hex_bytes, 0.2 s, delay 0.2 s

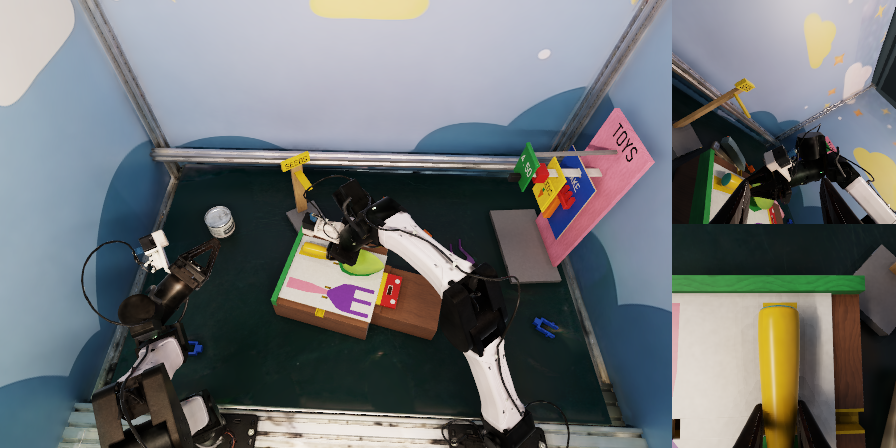R -20 849 490, -47 87 13, 29 1 96, 21. L -262 703 423, 59 -17 79, 28 -87 -40, 51. Camera 963, -1 83 56, 100 1 0

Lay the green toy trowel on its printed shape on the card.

7FD7FF8067F6803807E3E8008008008008008007A5
